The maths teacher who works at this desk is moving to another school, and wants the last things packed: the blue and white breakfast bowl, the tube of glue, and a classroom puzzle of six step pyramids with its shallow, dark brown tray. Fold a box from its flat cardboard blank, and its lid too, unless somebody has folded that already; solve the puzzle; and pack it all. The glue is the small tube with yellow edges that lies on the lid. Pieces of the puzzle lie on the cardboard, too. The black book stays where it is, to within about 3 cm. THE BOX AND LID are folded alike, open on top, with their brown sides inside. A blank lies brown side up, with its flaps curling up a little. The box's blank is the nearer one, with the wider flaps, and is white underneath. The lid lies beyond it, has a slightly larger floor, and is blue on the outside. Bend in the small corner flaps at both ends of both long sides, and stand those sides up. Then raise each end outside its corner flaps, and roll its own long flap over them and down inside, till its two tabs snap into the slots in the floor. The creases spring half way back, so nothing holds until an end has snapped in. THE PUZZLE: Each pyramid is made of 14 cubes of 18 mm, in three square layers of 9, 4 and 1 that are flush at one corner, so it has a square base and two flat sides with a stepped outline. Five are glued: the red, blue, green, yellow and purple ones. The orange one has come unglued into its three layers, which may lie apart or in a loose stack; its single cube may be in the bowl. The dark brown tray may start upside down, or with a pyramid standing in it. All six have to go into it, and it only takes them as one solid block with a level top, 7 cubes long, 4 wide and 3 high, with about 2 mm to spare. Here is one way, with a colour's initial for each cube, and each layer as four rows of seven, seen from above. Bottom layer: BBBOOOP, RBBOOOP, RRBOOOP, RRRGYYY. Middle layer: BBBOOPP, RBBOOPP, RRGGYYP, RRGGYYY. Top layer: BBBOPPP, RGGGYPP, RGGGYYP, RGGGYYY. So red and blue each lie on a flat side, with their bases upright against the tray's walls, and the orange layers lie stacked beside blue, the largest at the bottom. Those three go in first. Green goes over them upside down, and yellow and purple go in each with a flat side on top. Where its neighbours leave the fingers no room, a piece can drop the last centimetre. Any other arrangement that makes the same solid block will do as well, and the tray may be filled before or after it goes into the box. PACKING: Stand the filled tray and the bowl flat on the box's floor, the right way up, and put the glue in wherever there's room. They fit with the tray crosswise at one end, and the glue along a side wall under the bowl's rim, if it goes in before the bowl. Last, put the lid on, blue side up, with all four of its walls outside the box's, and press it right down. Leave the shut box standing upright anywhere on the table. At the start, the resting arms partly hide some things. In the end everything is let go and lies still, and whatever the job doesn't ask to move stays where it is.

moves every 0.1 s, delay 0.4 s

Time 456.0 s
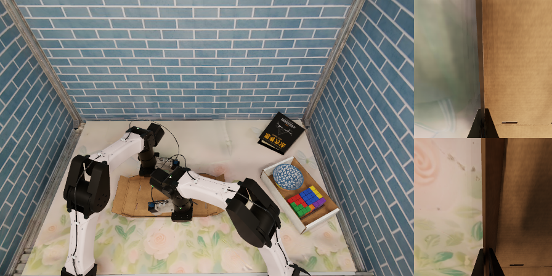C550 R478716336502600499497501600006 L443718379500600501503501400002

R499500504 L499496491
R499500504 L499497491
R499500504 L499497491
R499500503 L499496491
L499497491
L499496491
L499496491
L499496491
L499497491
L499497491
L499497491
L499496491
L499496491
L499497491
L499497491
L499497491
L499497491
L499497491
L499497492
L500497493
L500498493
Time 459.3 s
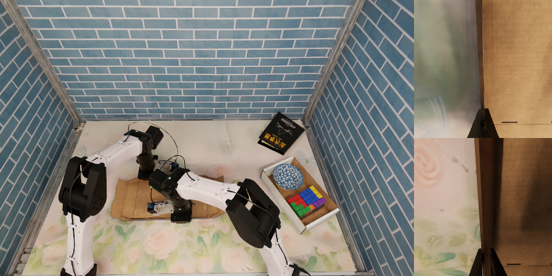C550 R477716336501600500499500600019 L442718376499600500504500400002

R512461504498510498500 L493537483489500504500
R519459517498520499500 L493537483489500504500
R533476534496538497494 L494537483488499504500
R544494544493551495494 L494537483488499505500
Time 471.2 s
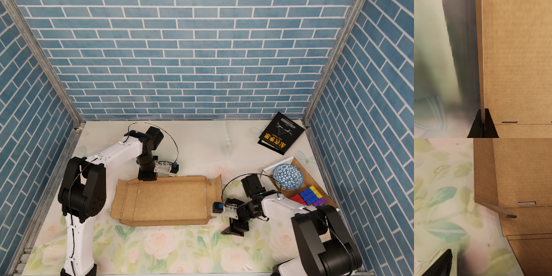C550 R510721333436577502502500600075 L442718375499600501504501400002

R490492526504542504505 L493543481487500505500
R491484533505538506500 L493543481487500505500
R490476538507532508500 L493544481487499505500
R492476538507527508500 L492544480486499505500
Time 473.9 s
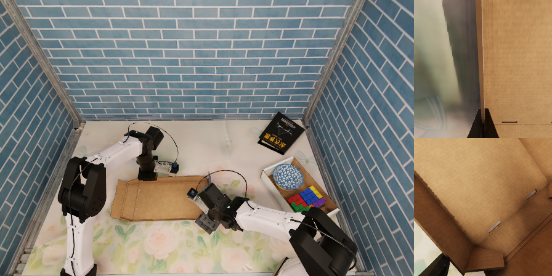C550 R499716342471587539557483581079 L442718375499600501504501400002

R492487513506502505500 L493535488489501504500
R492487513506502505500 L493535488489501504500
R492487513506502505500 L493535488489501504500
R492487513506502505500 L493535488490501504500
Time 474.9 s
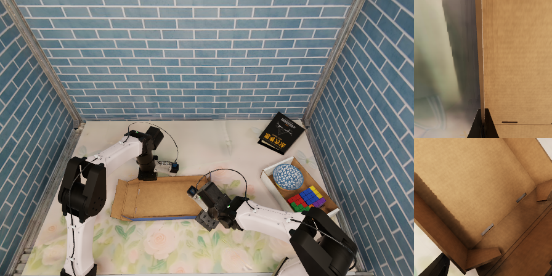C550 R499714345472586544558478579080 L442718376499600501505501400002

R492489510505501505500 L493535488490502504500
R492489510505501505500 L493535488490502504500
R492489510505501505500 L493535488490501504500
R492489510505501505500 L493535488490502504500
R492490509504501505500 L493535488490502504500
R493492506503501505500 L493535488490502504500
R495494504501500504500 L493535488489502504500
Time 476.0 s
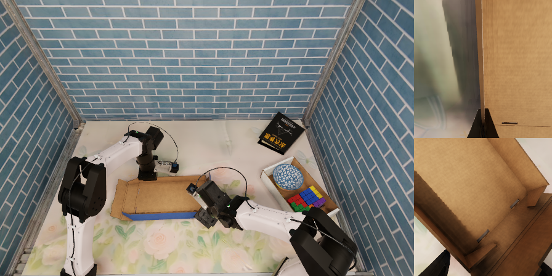C550 R498713347471583547559476577080 L442718376499600501505501400002

R496497500 L493535488489502504500
R493495499503490496496 L493535488490502504500
R489493498507480490500 L494535488490502504500
R487495499508471490494 L494535488490502504500
R489502497507466491493 L494535488490502504500
R491510491498465492492 L494535488490502504500
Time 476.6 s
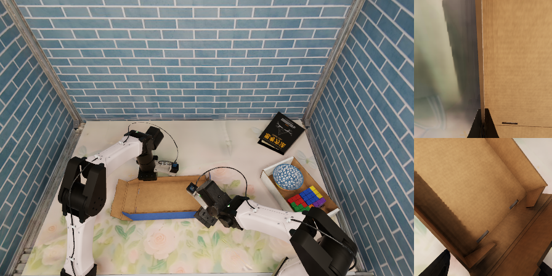C550 R498712347471583548558476578079 L442718376499600501505501400002

R492515487491464492495 L494535488490502504500
R495521483484470492500 L494535487490502504500
R499528478480475492500 L494535488490502504500
R504536467480483493500 L494535488490502504500
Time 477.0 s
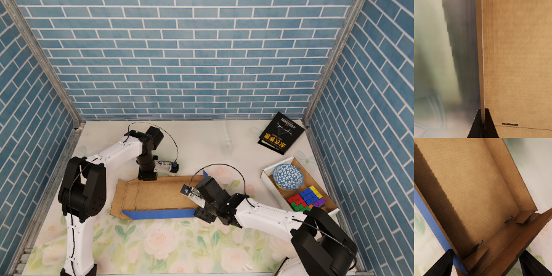C550 R494708350463579548535464586070 L442718376499600501505501400002

R508541461481490494500 L494535487489502504500
R510536458486494494500 L494535487489502503500
R512533456490496494500 L494535487489503504500
R514531455492497493500 L494535487489503504500
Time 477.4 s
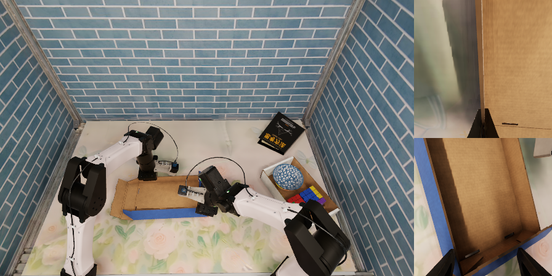C550 R491709352457583535515468594069 L442718376499600501506501400002

R515527455493499493500 L494535487490502504500
R516527460491499492500 L494535487490502503500
R516528466489500492500 L494535487489502503500
R516527471486499492500 L494535487489502504500
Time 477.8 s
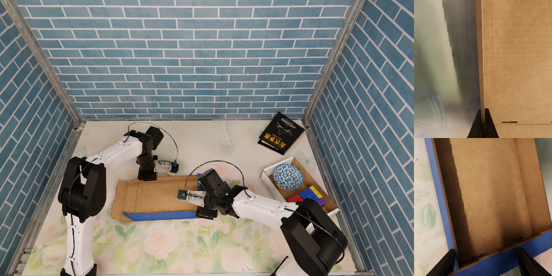C550 R490711348456582536513466593069 L442718376499600501506501400002

R516527472485498492500 L494535487490502504500
R516527472485498492500 L494535487489502503500
R515527472485498492500 L494535487489502504500
R515527471485497492500 L494535487489502504500
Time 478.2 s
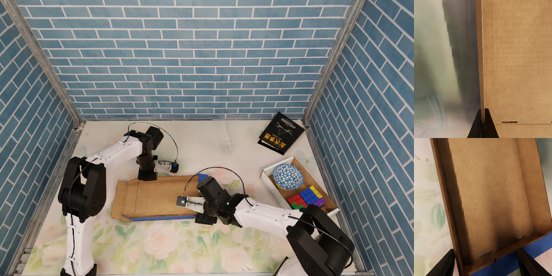C550 R490711346456581539513463592069 L442718376499600501506501400002

R515527471485497492500 L494535487490502504500
R514527470485497492500 L494535487490502503500
R514527470485497492500 L494535487489502504500
R515527471485497492500 L494535487489502504500
R515527471485498492500 L494535487489502503500
R514527471485497492500 L494535487489502503500
R514527470485497492500 L494535487490502504500
R515527471485497492500 L494535487490502504500
R514527471485497492500 L494535487489502503500
R514527471485497492500 L494535487489502503500
R514527471485497492500 L494535487490502504500
R515527470485497492500 L494535487490502504500
R514527471485497492500 L494535487489502504500
R515527471486498492500 L494535487489502503500
R515527471486498492500 L494535487489502503500
R515527472486498492500 L494535487490502504500
R516527472486498492500 L494535487490502504500
R516527472486498492500 L494535487489502504500
R516527472486498492500 L494535487489502503500
R516527472486498492500 L494535487489502504500
R516527472486498492500 L494535487489502504500
R516526474486498492500 L494535487489502503500
R515524476488499492500 L494535487490502503500
R514520480490499493500 L494535487490502504500
R513517482491499493500 L494535487489502504500
R513516483492499493500 L494535487489502504500
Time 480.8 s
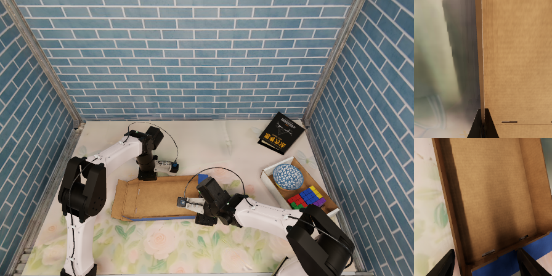C550 R491713344456583536512466593069 L442718376499600501506501400002

R512515484492499494500 L494535487489502504500
R512515484492499494500 L494535487490502503500
R512515484492499494500 L494535487489502504500
R510515486493499494500 L494535487490502504500
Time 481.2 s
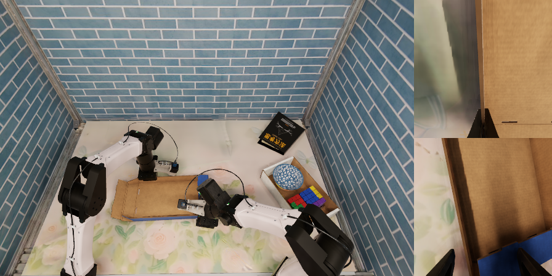C550 R491714343457584534512468594069 L442718376499600501506501400002

R508514489494500495500 L494535487489502504500
R506513491496500496500 L494535488490502504500
R504512493497500497500 L494535487490502504500
R504511493497500497500 L494535487489502503500
R505511492497500496500 L494535487489502504500
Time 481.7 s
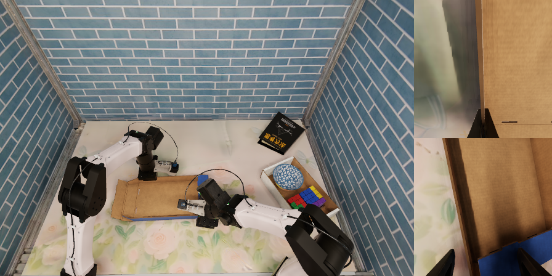C550 R491714343457584533512468594069 L442718376499600501506501400002

R506511491496499496500 L494535487490502504500
R506511491496499495500 L494535487490502504500
R507511491496499495500 L494535487489502504500
R507511491496499495500 L494535487489502504500
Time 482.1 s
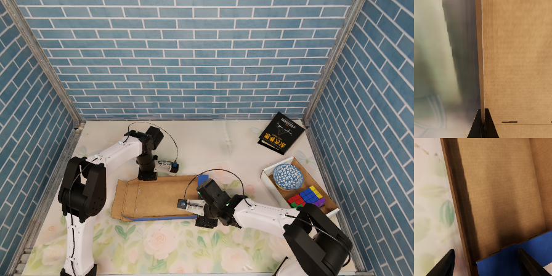C550 R490714343456583534513468594069 L442718376499600501506501400002

R507510491496499495500 L494535487489502504500
R507510491496499495500 L494535487490502503500
R507510491496499495500 L494535488490502503500
R507510491496499495500 L494535487490502504500
R507510491496499495500 L494535487490502504500
R507510491496499495500 L494535487489502504500
R507509491497499496500 L494535487489502504500
R506508493497500496500 L494535487490502503500
R506506495498500497500 L494535487490502503500
R506506496498500497500 L494535487490502504500
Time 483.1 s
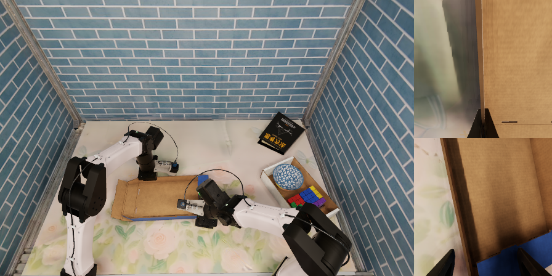C550 R490715343456583534512469594069 L442718376499600501506501400002

R505505496 L494535488490502504500
R505505496 L494535487489502504500
R505505497 L494535487489502504500
R505505497 L494535487490502503500
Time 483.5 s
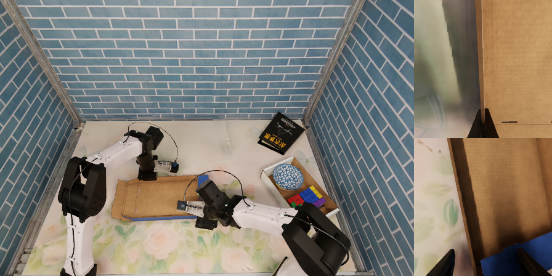C550 R491716342457584532511470595069 L442718376499600501506501400002

R505504497 L494535487489502504500
R505505497 L494535487489502504500
R505505497 L494535487489502504500
R505505497 L494535487490502503500
R505505497 L494535487490502503500
R505505497 L495531487491501503490
R505504497 L497526486492501503498
R504504497 L499520489494500502498
R504504497 L500514492496500502498
R504503498 L502507496498499501498
R504503499 L503500500500499501498
R503502499 L503501501500499501514
R502502500 L502501503501500501512
L501501506502500500509
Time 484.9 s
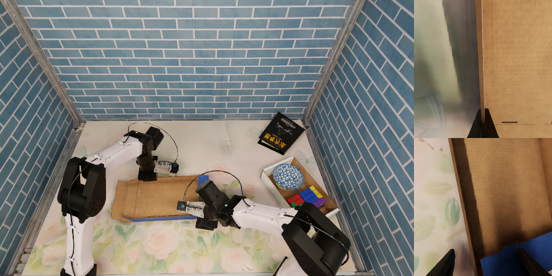C550 R491716341458585531511470595069 L442718375499600501506501400002

L501501512504499499500
L501501513505499499500
L501501513505499499500
L501501513505499499512
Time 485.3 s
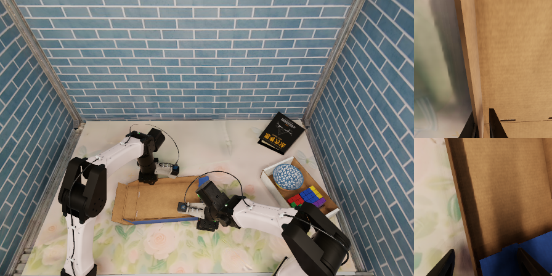C550 R492717341459586530510471595069 L443718372498600497505497400014

L501501513505499499512
L501501514505499499507
L501501514505499499500
L501501512504499499500
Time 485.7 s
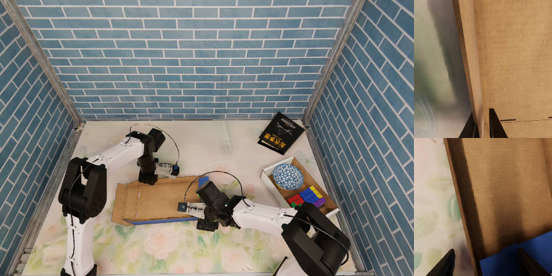C550 R492717341459586530510471595069 L443718372497600496505497400019

L501501512504499499500
L500483509503499500500
L500465506502499500500
L513460505502489498500
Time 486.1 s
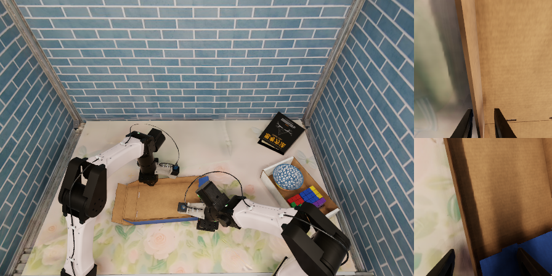C550 R492717341459586530510471595069 L443718372498600497505497400026

L526462502503478496500
L548478498503461494506
L566491497504447491506
L576497499505437489507
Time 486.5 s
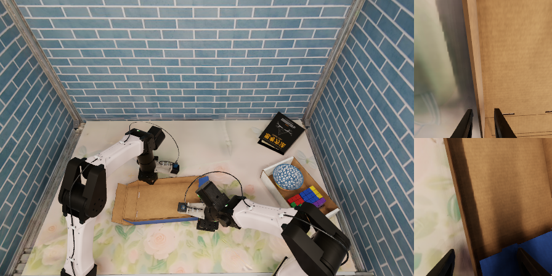C550 R492717341459586530510471595069 L444712373498600498507498400026

L577501502506431488500
L576504507506427488506
L575506509506425487505
L572506508506425489507
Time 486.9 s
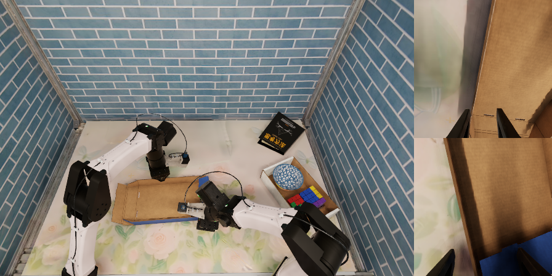C550 R492717341459586530510471595069 L457705371502600501536501407032

L568507505506425490500
L550511508505440492500
L531518510503455495500
L510529511501470499500
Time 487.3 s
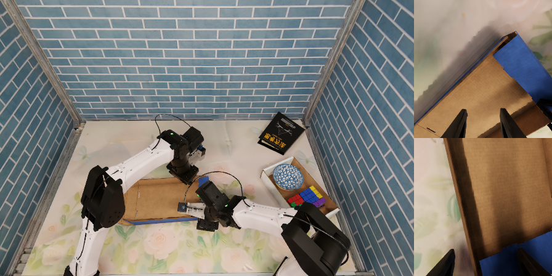C550 R492717341459586530510471595069 L484704367509599510588497452041

L500536514500480501500
L498537512500488501500
L499537512500492501500
L501534514501494501500
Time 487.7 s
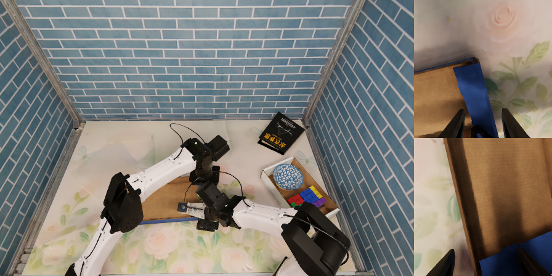C550 R492717341459586530510471595069 L499707365509598515600492494043

L502532515501495501500
L501527515501495502492
L500523515501496503492
R498497501 L500520514502496503484
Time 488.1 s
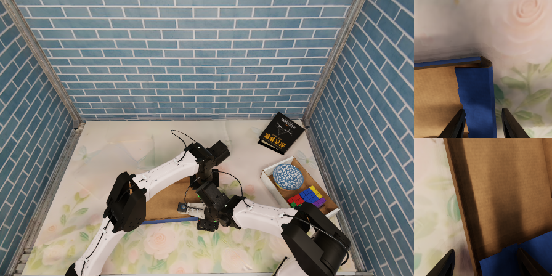C550 R492717341459586530510471595069 L498714364506599513600494502043

R497495502 L501517513502496503484
R496494502 L500517512502496503484
R496494502 L499517512502497504486
R496494502 L498517511502497504487
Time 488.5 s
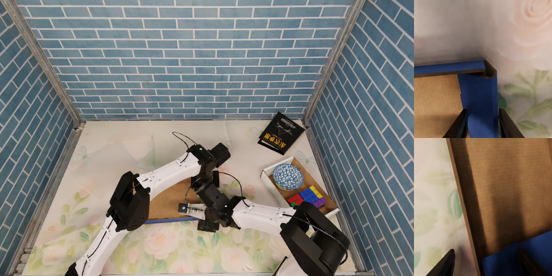C550 R493718340461587530510472595069 L498717365504599512600496503031

R497495502 L496517510502497505490
R497495502 L495516509502498505491
R498495502 L495516509502499505492
R498495502 L495516509502499505493
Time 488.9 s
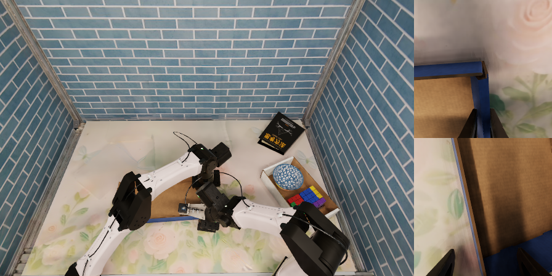C550 R493718340461587530510472595069 L498717366504599512600496504013

R498495502 L495516510502499505495
R498495501 L495516510502499505495
R498495501 L495516510502499505492
R497496501 L495516509502499505492
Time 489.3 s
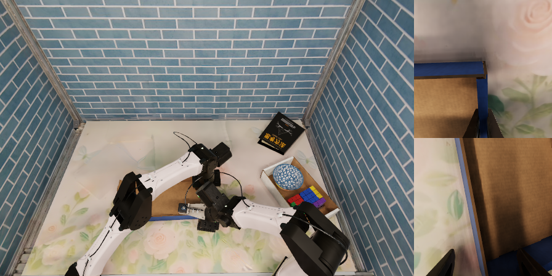C550 R493718340460587530510471595069 L498717366503599512600496506009

R498495501 L495516509502499504492
R498495501 L497514512503499503492
R498496502 L498511514503500501492
R498495502 L498511514503500501492
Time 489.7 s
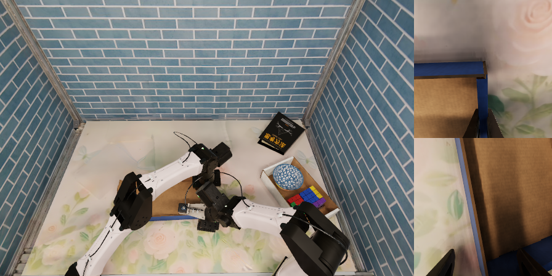C550 R493718340460587530510471595069 L498717366503599512600497506009

R498495501 L498511514503500501492
R497496501 L498511514503500501492
R497495501 L498511514503500501492
R498496501 L498511514503500501492
R498496501 L497511512
R498496501 L497511510502499502492
R498496501 L497511510502499502492
R498496501 L497511510
R498496501 L497511509502499502492
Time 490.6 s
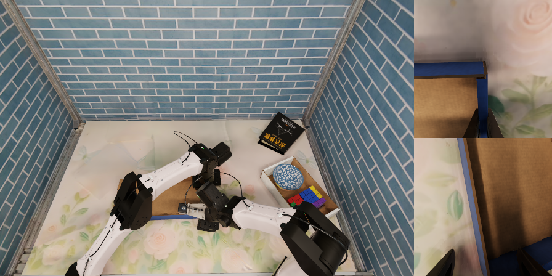C550 R492718341460587530510471595069 L498717367503599512600496505009

R498496501 L497511509502499501492
R498496501 L497511509502499501492
R498496501 L497511509502499501492
R499496501 L497511509502499501492
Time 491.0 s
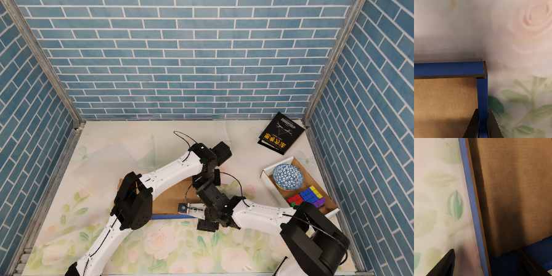C550 R493718340460587530510471595069 L498717367503599512600496505009

R499496501 L497511509502499502492
R499496501 L497511509502499502492
R498496501 L497511509502499501492
R498496501 L497511509502499501492
R498497501 L497511509502499502492
R498497502 L498511509502499502492
R498497502 L498511509502499501492
R498497502 L497511509502498501492
R498497501 L498511509502498501492
R498497501 L497511509502498501492
R498497501 L497511509502498501492
R498497502 L499506500500499501504
R498497501 L501501492498499501500
R497497501 L501502493498499501514
R497497501 L501502494498499501513
R498497502 L501502494499499501509
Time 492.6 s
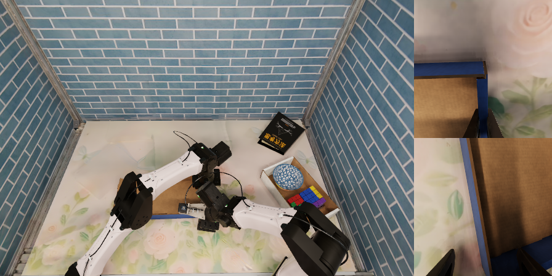C550 R493718340460587530510471595069 L498717367503599512600496504009

R498497502 L502501494
R497497502 L502500494
R497497502 L502500494
R497497502 L502500494499499500513
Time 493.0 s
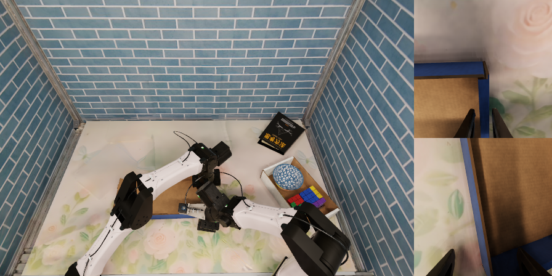C550 R493718340460587530510471595069 L498717367503599512600497504021

R497497502 L502500494499499500513
R497497502 L502500494499499500507
R497497502 L502500494
R497497502 L502500494
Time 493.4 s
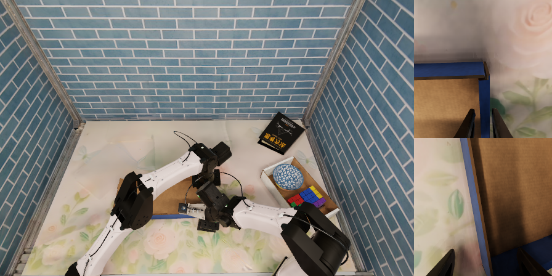C550 R493718340460587530510471595069 L498717367503599512600497505024

R497497502 L502499495
R498497502 L500485497498499501500
R498497502 L500471497
R498498501 L486463500497499501500
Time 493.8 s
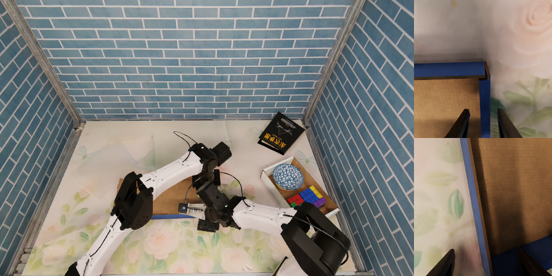C550 R493718340460587530510471595069 L498718367502599512600497505033

R498498501 L469464500496499503500
R493496501495498494494 L448478502494500503494
R487494501490497486494 L437480511496500500494
R485497499485495479488 L432478515498501497490
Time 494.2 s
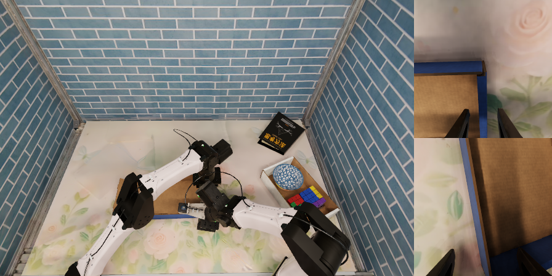C550 R492718341460587530510471595069 L499711368504599513600496505033

R494510490481494472491 L439478520502502494493
R508520482478494468489 L443482518502504494491
R515522479477494466493 L443486516501505494494
R517519479481495471489 L443487516500505495491
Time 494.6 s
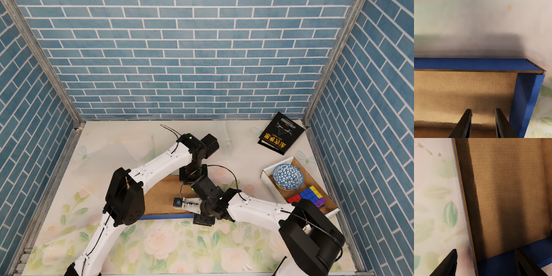C550 R485711345463589527507474596060 L478711368495600503600504508025

R518518480484495476492 L440487516500505495494
R520520481488496482490 L439486513499505496494
R517523485492497487494 L438486509498505497500
R514520488495497491488 L439486512498505497495
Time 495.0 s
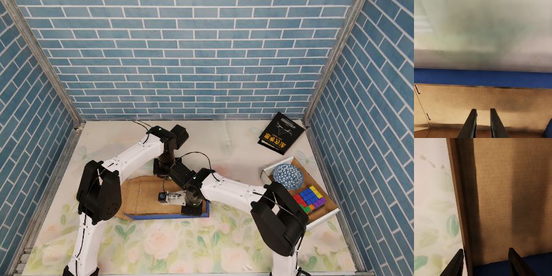C550 R481713345485598510499490599046 L456710373497600500600503509014

R510517490496497493488 L439486514498506497495
R510516490496497493488 L461486509499506497500
R510516490496497493488 L484487505501506498500
R510515490496497493488 L502493500500506498500
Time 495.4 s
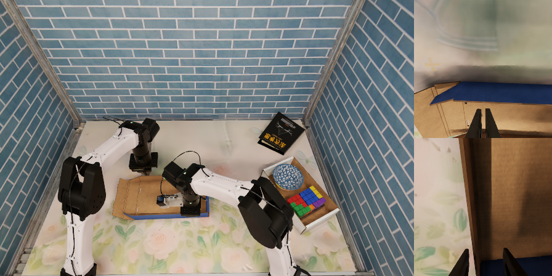C550 R483715342494600504497496600033 L433710378497600496599503510002

R510516490496497493493 L509494498500505498500
R510515490496497493500 L507494498500503498504
R510515490496497493500 L505494499
R510515490496497493500 L505494499
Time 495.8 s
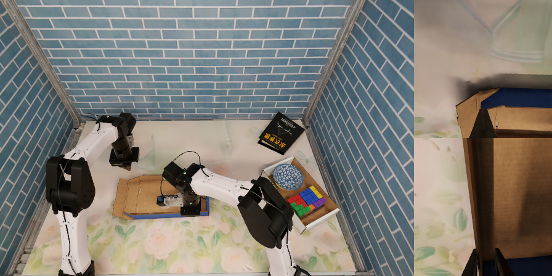C550 R483715342494600504497496600017 L421708381498600496600503509000

R510515491496497494500 L505494499
R509515490496497494495 L505494499
R509514491496498494495 L505494499
R508512492497498495494 L505494499
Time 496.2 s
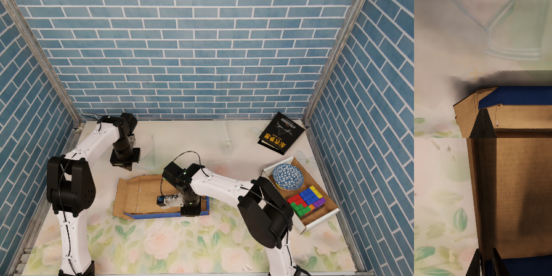C550 R483715342494600504497496600014 L422708381498600496600503506000

R508511493497498495495 L504495500
R507511493497498495500 L504495501
R507511493497499495500 L504495501
R507511493497499495500 L503495501
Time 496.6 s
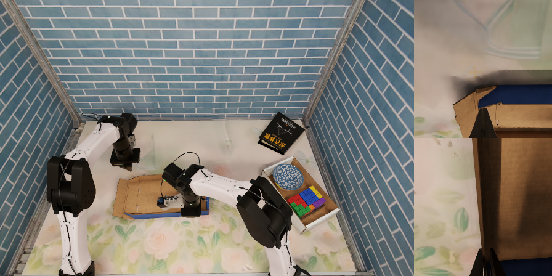C550 R484717342496600503496497600004 L422708380498600495600502506000

R507511493497499495500 L503495501
R507511493497499495500 L503495501
R507511493497499495500 L503495501
R507511493497499495500 L503495502
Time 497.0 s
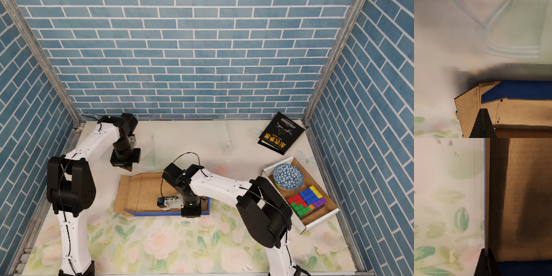C550 R484717342496600503496497600002 L422708380498600495600502505000

R507510493497499496500 L503495501
R507510493497499496500 L503495501
R507510493497499496500 L503495501
R510515490496499494500 L503495501
R513519488495499493500 L503495501
R515522487494499492500 L503495501
R516525485493499491500 L502495502
R518528484493499490500 L501495502
R519531483492499489500 L500496501
R519531483492499489500 L500498500
R519531483492499490500
R520529484491500490500 L501497502502500500500
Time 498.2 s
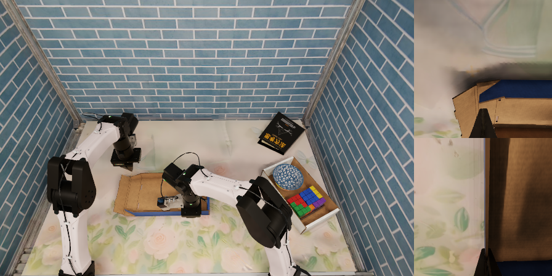C550 R484717342496600503496497600002 L423707380499600496600501505000

R522526485491501490500 L502495504504500500500
R521526485491500490500 L502495504504500500500
R522527485491500490500 L501495504503500500500
R522527485492500490500 L500495504503500500500
R522527485491500490500 L499495503503499500500
R522527485491500490500 L499495503
